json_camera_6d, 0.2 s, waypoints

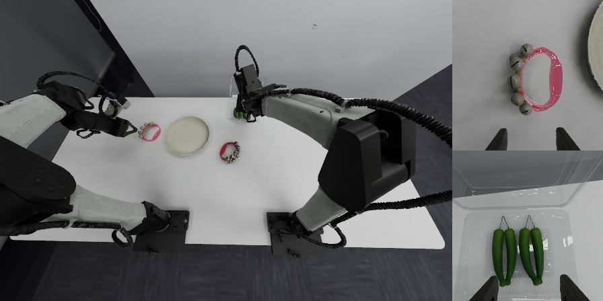R 100 -204 568, 10 -31 95, 99 13 -6, 54. L -409 -95 538, 15 -1 99, 94 32 -14, 41. Camera 568, -1 -39 -92
{"right": {"position": [0.100, -0.204, 0.568], "rotation": [0.101, -0.942, -0.319, 0.990, 0.128, -0.063], "gripper": 0.054}, "left": {"position": [-0.409, -0.095, 0.538], "rotation": [0.319, -0.946, -0.059, 0.935, 0.324, -0.144], "gripper": 0.041}}

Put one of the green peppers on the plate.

{"right": {"position": [0.103, -0.200, 0.569], "rotation": [0.081, -0.953, -0.292, 0.992, 0.106, -0.070], "gripper": 0.053}, "left": {"position": [-0.408, -0.094, 0.539], "rotation": [0.317, -0.947, -0.055, 0.935, 0.322, -0.149], "gripper": 0.040}}
